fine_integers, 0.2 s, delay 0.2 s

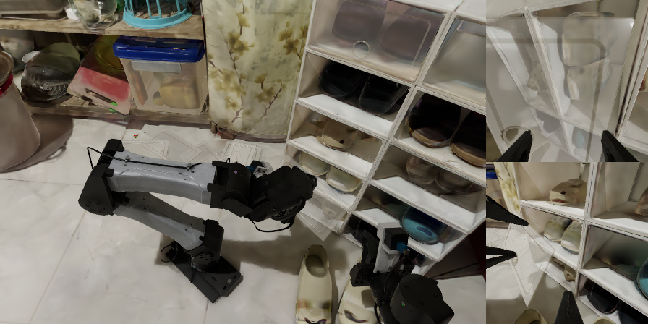R 208 26 207, 70 70 -15, 71 -70 0, 0. L 226 189 199, 85 -8 -52, 51 -11 85, 70. Camera -196 5 786, 50 45 -74, 67 -74 0
20844,2560,20666,-19051,-7954,-16395,0,22625,18874,19924,17125,14641,8848,6974

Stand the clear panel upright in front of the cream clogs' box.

20844,2561,20667,-19031,-7931,-16398,0,24661,19171,23202,13374,13809,11036,6367
